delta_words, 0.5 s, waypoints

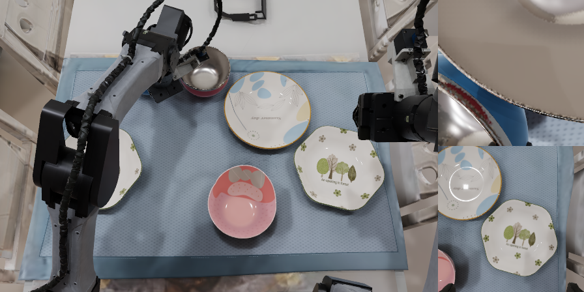R 264 541 277, -2 88 47, 100 1 3, 75. L -116 793 477, -15 94 31, 49 35 -80, 19. Camera 850, 3 92 38, 100 -3 0

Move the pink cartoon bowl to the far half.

R left 51 down 60 near 46 tipnear 4 cw 18 tipleft 11 close 33 L right 2 up 3 tipaway 0 open 28
